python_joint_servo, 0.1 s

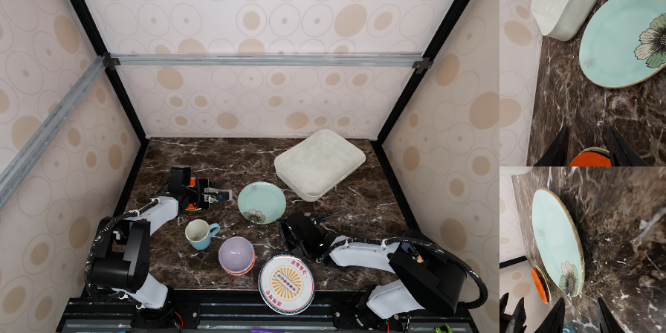R joints 49 86 30 15 13 101, 275 -57 54, 66 40 -64, -55 -32 -77, 32. L joints -6 90 48 -1 36 83, 380 161 114, 51 -65 -56, -75 -2 -67, 37. Camera -125 52 874, 63 0 -77, 1 -100 0
right.servo_j([0.864, 1.498, 0.523, 0.258, 0.229, 1.771])
right.gripper.move(0.032)
left.servo_j([-0.107, 1.576, 0.836, -0.023, 0.631, 1.447])
left.gripper.move(0.037)

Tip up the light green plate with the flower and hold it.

right.servo_j([0.867, 1.498, 0.541, 0.277, 0.255, 1.773])
left.servo_j([-0.129, 1.618, 0.885, -0.098, 0.664, 1.553])
left.gripper.move(0.036)
